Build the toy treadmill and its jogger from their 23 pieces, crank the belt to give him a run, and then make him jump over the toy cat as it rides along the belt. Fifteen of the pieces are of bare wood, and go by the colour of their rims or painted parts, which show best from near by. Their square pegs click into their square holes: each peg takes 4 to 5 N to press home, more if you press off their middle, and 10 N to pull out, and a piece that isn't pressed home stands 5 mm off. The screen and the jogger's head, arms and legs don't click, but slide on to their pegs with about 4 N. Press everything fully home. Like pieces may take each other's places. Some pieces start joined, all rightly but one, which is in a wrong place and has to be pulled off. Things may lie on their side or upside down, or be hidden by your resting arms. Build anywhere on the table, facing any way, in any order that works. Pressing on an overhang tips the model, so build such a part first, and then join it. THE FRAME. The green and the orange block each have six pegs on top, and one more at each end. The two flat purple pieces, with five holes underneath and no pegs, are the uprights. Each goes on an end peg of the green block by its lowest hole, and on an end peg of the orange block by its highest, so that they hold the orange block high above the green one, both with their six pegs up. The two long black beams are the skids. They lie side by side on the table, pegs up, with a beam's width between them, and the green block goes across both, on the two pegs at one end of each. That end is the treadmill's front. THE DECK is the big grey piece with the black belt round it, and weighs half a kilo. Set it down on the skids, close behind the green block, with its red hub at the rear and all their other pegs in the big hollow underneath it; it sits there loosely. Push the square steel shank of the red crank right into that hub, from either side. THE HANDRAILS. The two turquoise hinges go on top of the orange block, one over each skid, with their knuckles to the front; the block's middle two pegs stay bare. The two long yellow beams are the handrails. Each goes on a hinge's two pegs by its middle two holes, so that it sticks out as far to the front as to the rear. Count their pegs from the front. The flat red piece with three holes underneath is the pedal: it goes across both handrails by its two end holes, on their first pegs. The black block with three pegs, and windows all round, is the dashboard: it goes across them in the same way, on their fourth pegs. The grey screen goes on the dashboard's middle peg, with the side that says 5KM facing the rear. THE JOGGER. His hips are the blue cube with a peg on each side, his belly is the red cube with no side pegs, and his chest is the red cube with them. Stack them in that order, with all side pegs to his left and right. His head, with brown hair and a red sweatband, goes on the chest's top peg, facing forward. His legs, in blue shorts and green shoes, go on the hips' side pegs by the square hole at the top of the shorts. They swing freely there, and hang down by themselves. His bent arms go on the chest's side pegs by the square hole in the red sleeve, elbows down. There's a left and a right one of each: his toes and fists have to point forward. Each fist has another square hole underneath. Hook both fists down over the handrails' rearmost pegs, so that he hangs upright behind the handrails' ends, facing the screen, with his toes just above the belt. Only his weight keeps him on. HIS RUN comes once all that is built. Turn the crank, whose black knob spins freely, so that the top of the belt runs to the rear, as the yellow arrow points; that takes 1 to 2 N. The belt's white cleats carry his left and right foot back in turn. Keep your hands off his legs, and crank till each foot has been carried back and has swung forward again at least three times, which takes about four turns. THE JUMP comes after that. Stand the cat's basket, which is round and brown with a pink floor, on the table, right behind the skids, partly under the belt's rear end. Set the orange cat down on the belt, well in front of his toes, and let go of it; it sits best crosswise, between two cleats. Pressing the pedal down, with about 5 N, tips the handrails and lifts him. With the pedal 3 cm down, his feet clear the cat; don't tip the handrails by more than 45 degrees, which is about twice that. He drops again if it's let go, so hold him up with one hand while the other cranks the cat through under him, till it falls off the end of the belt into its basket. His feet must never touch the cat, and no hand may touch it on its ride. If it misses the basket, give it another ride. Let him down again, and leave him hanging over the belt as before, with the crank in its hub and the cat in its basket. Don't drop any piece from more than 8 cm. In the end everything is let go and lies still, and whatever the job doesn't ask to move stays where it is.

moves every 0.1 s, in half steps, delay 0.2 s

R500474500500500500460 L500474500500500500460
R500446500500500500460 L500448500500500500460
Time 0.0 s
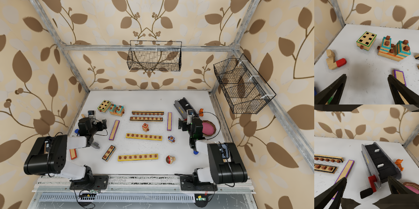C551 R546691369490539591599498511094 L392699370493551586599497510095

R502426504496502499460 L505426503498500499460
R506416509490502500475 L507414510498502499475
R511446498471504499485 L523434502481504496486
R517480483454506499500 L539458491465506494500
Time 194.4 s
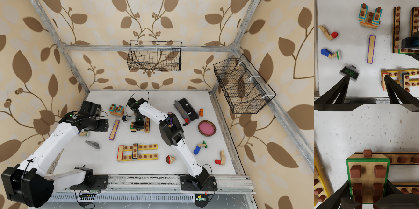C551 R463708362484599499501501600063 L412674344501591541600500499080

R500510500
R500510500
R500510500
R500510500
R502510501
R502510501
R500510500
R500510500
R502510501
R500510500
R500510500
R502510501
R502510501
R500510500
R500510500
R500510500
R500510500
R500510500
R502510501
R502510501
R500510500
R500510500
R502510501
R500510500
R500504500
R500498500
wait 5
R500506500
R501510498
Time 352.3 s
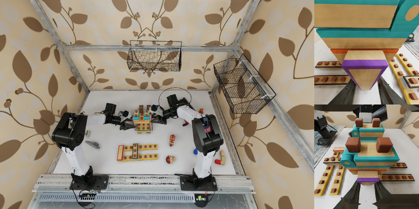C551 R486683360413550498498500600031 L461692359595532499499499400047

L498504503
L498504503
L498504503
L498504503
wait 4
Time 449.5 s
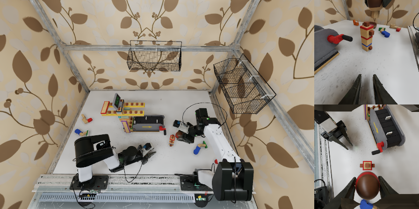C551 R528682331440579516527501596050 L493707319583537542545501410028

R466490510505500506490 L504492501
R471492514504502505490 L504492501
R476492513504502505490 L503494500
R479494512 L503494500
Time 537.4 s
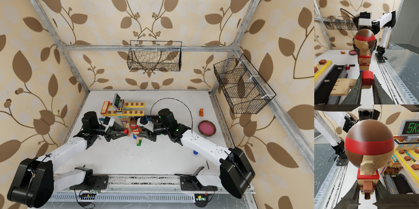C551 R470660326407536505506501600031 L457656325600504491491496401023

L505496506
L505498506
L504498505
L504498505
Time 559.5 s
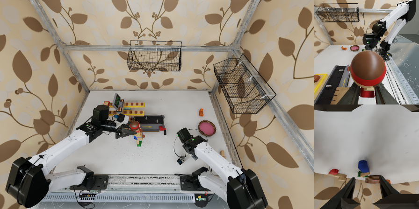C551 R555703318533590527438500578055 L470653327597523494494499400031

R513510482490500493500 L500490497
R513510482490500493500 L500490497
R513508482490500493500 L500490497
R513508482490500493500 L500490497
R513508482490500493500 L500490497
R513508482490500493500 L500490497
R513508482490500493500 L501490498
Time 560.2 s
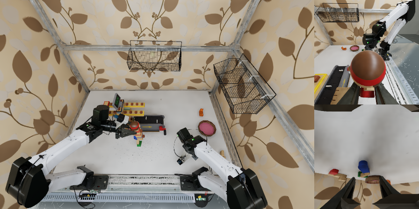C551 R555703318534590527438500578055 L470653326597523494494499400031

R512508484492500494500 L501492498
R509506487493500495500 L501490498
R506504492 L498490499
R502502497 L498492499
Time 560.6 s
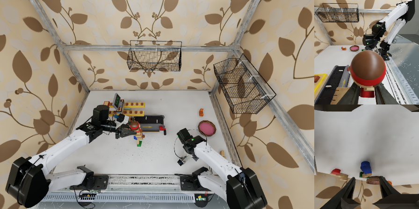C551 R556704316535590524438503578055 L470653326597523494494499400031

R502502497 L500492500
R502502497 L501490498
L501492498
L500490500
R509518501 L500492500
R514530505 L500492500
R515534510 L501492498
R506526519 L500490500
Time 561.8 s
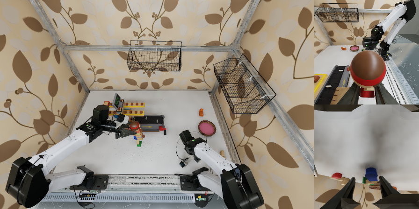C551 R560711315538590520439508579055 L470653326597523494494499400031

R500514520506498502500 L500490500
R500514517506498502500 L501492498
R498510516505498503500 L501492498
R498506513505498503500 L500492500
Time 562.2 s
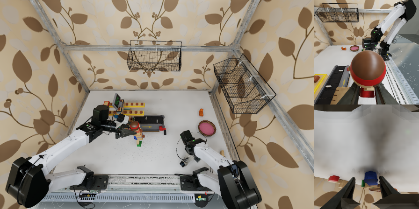C551 R561714316538590521439508579055 L470653326597523494494499400031

R496500512505498503500 L500490500
R495500511 L500490500
R494500508 L500490500
R494500508 L500492500
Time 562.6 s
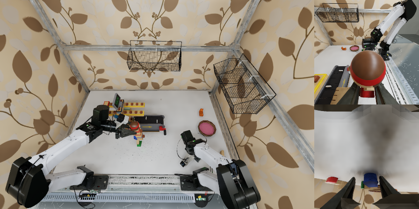C551 R561714317538590521438508578055 L470653326597523494494499400031

R494500508 L500490500
R494500508 L501490498
R494500508 L501490498
R494500508 L500492500
R494500505 L500492500
R494500505 L500492500
R495500504 L500490500
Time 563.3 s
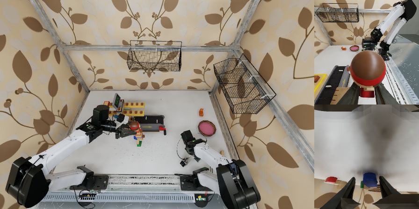C551 R561714317538590522438507578055 L470653326597523494494499400031

R495500504 L500490500
R495500504 L500492500
R496500502 L500492500
R496500502 L500492500
R496500502 L501492498
R496500502 L501492498
R496500502 L500492500
R496500502 L500492500
R496500502 L500492500
L500492500
L500492500
L501492498
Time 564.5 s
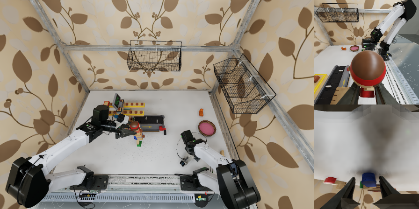C551 R561714318537590522438506578055 L470653326597523494494499400031

L501492498
L500492500
L499492502
R500500500500500500460 L499494502
R500500500500500500460 L500494500
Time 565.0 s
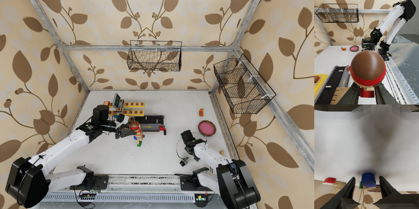C551 R560714318537590522438506578055 L470653326597522494494499400031

R500500500500500500471 L500494500
R500500500500500500478 L500494500
R500500500500500500478 L500494500
R500500500500500500478 L500494500
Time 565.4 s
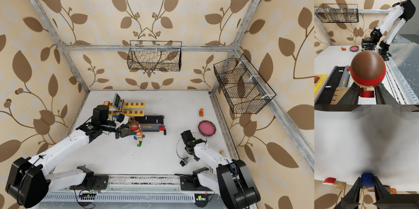C551 R560714318537590523438506578030 L470653326597522493494499400031

L500494500
L502496501
hold
hold
L500496503
L500496503
L500496503
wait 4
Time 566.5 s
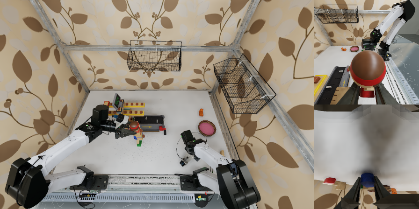C551 R560714318537590523438506578030 L470652326597522494493500400031

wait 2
R499474502
R499448504
R499404504
R500376500
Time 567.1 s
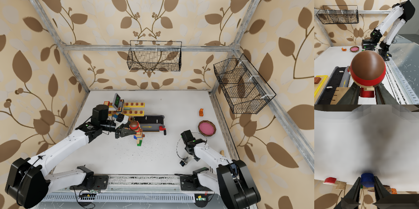C551 R560712318536590523438505578030 L470652326597522494493500400031

R501380488497502500490
R500398476492504501490
R482442467492512519490
R460472469497518535490
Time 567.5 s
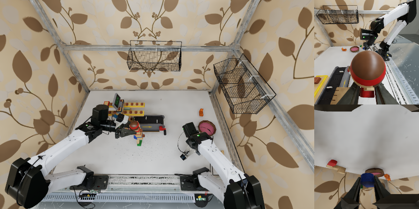C551 R559694322534589529438499578030 L470652326597522494493500400031

R433494474505526555490
R413500485510532569490
R395498492509534577490
R387500493507534583490
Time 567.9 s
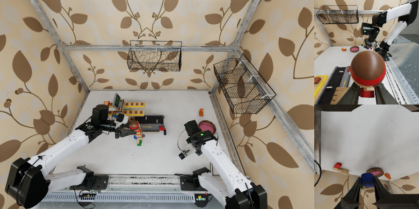C551 R553689319518594527448486584030 L470652326597522494493500400031

R379494497500534586490
R374486501498532589490
R367470511492530590490
R362460517488526592490
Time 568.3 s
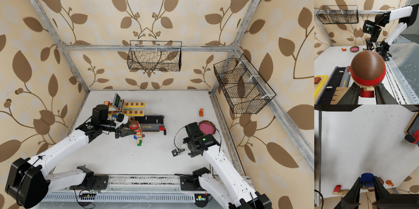C551 R538689317486595529471468590030 L470652326597522494493500400031

R361448523482522595490
R358436527477518594490
R357428528470510594490
R354416529465504593490
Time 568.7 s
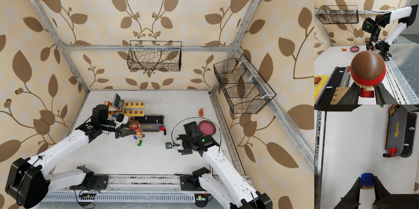C551 R520685320453584527496467594030 L470652326597522494493500400031

R355402527464498592490
R357388526462492591490
R363398520472490574490
R366414515482490556490
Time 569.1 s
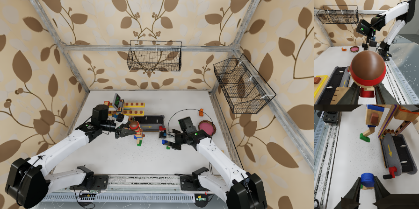C551 R502680323425565513509491599030 L470652326597522494493500400031

R404434510492492539490
R443446511497498528490
R471450516503502520490
R479458512504500515490
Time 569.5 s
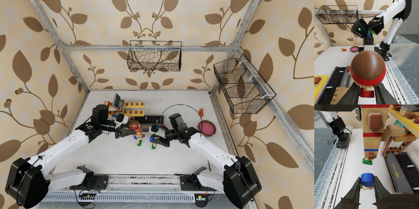C551 R487674323414552505506502600030 L470652326597522494493500400031

R483464507505498513490
R484466506505496513490
R484466506506496512490
R485468504505496511490
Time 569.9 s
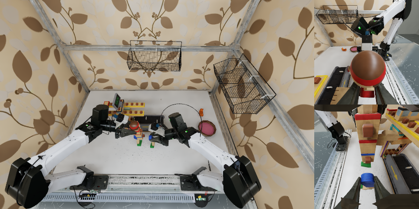C551 R487673324414550506508502600030 L470652326597522494493500400031

R485468504505496511490
R485468504505496511490
R485468504505496511490
R485468504505496511490
R485470504505496511490
R487474505506498509490
R490482503503498507490
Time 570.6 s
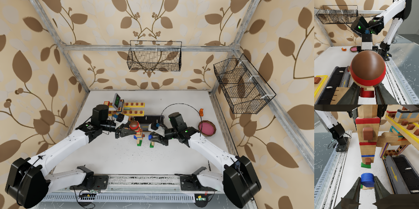C551 R486672324413549506508502600030 L470652326597522494493500400031

R493488500
R493490500
R493490500
R493490500
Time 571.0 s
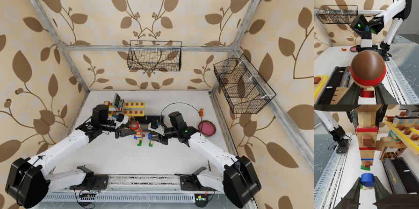C551 R486670325412547506507501600030 L470652326597522494493500400031

R494490501
R494490501
R493490500
R494490501
R494490501
R494490501
R487490501
R482488502503498502490
R479490502
R479492505
R483496507
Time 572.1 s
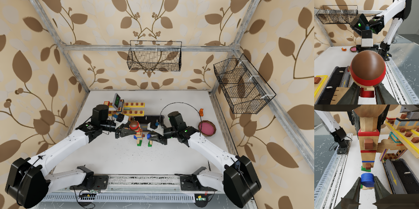C551 R484669324411546504505501600030 L470652326597522494493500400031

R489498509
R495500511504504498490
R497500510504504498490
R497500510504504498490
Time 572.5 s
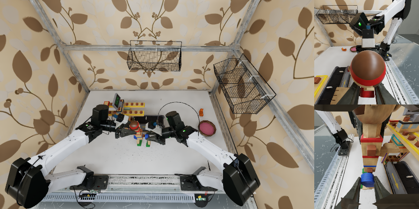C551 R482669324411545503504502600030 L470652326597522494493500400031

R497502510504504498490
R497502510504504498490
R499502509504504498490
R497500508
R497502508
R497500508
R499500509
R499500509
R499502509
R499502509
R499500509
R499500509
R499500509
R499500509
R499500509
R497500508
R498500506
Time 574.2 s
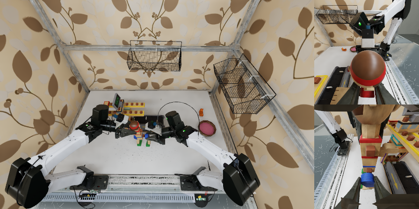C551 R482668324411546504505500600030 L470652326597522494493500400031

hold
hold
hold
R496502502
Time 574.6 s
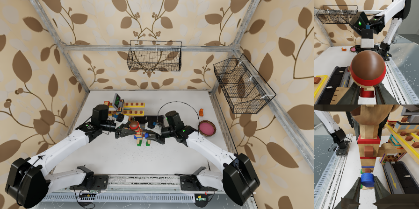C551 R481668325411546506506500600030 L470652326597522494493500400031

R494502501
R494500501
hold
hold
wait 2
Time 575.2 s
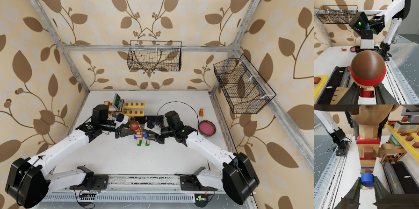C551 R481669325411546506506500600030 L470652326597522494493500400031

hold
R497502500
R494502501
R496502502
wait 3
R494494498503498502490 L503494495502504497490
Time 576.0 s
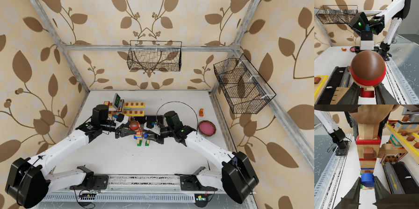C551 R480669325411546505506500600030 L470652326597522494493500400031

R485490497505496503490 L505486489503508495490
R479488495505494506490 L508478486507510493490
R476484495506494509490 L510472483510514490490
R472478495507492510490 L512466479512516486490
R466474493511490513490 L516458474516520484490
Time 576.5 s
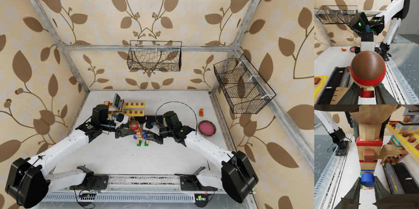C551 R479669325411546505505500600030 L470651326597522493493500400031

R472474495509490511490 L515460476516518484490
R476476495509490511490 L515462479515518486490
R476476495509490511490 L515462479515518486490
R476476495509490511490 L515462479515518486490
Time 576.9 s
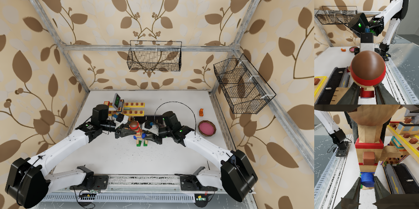C551 R478669325411546505505500600030 L470651326597521493493499400031

R481478496509492509490 L513466482514514488490
R482480497509494509490 L510472485513512489490
R487484498507496507490 L509476487511510491490
R488486499505496506490 L507480490509508494490
R492490501505498503490 L505486493506506495490
R494492501 L502490497505502496490
R494492501 L502490497505502496490
R494492501 L502490497505504496490
R494492501 L502490497505504496490
R494492501 L502490497505504496490
R494492501 L502490497505504496490
R494492501 L503490495505504496490
R494494501 L503490495505504496490
R496494499 L503490495505504496490
R496494499 L503490495505504496490
R500496500502500501490 L501494498501502498490
R501500498 L500500500500500500490
R501500498500500500518
R501500498500500500518
R501500498500500500515
R507508497
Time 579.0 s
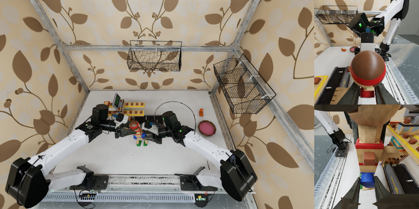C551 R477668325410544505505497600046 L470651326597521493493499400031

R510512497493502495500
R511514495492500494500
R512516494492502494500
R510516493492500494500
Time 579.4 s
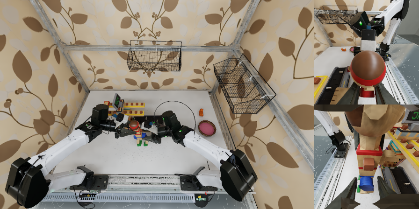C551 R476667326410543506505496600046 L470651326597521493493499400031

R512518494490500493500
R512518494490500493500
R510518493490502493500
R511518491490500493500
R513518492490502493500
R513518492490502493500
R513518492490502493500
R513520492490500493500
R513520492490500493500
R511518491490500493500
R510518493490500493500
R510518493492500494500
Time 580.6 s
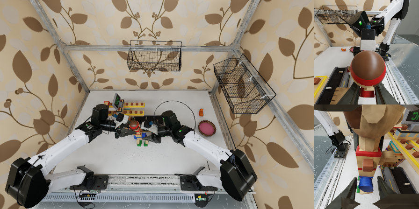C551 R476667326410543506505496600046 L470651326597521493493499400031

R512516494492502494500
R512516494492502494500
R510516493492500494500
R510516493492500494500
R512516494492502494500
R512516494492500494500
R510516493492500494500
R510516493492500494500
R512516494492502494500
R512516494492502494500
R510516493492500494500
R535504493492500494500
R559494490492500494500
R573488491493502493500
R576484490496504492500
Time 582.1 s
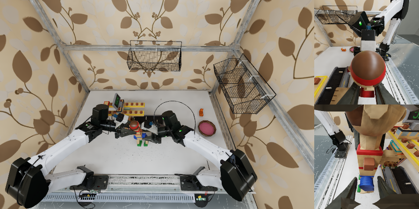C551 R478667326410544506505497600046 L470651326597521493493499400031

R599512509502516477500
R626544531508530461500
R654568536511538444500
R666578530510542434500
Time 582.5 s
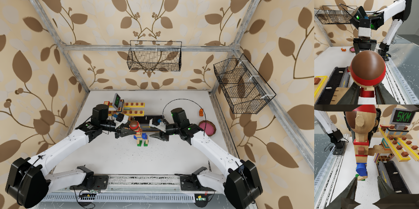C551 R492664331414548517514490599046 L470651326597521493493499400031

R675582509506538426500
R681580494501536422500
R685578467492532418500
R686576449486528416500
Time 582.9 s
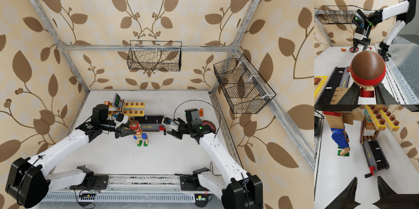C551 R517672338438567540531474591046 L470651326597521493493499400031

R683570422474524415500
R679566404468520418500
R669562380456514420500
R661556364447512423500
